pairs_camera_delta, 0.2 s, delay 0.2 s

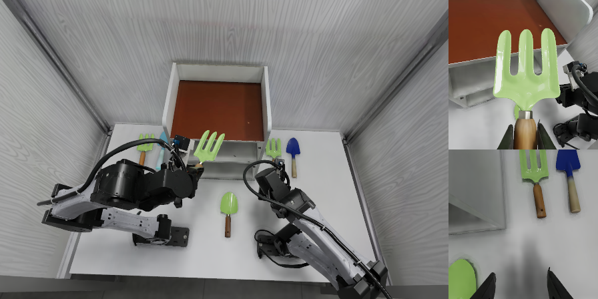R 170 135 892, 5 -11 99, 99 15 -3, 50. L -76 55 667, 49 -26 83, 87 25 -43, 22. Camera 976, 2 -50 -87

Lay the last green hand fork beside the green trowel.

R: position x=+44 y=-10 z=+15 rotation rx=-1.4 ry=+0.2 rz=-4.0 grip=-6 | L: position x=+26 y=+50 z=+34 rotation rx=-0.1 ry=-1.5 rz=-1.8 grip=-5
